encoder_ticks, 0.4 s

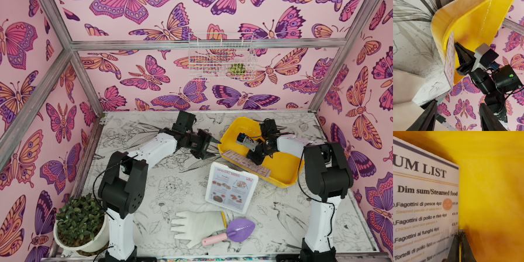R joints 10 119 77 -26 -17 -45, 440 -177 18, 28 36 -89, 84 -54 5, 0. L joints -26 114 84 -21 43 -82, 395 -16 156, 11 -82 -56, 60 -39 70, 51. Camera -113 71 911, 62 -1 -79, -2 -100 0
2164,3407,2919,1756,1851,1532,0,1753,3345,3006,1812,2538,1110,51

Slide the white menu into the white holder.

2165,3391,2895,1748,1868,1540,0,1754,3346,2986,1829,2530,1108,50
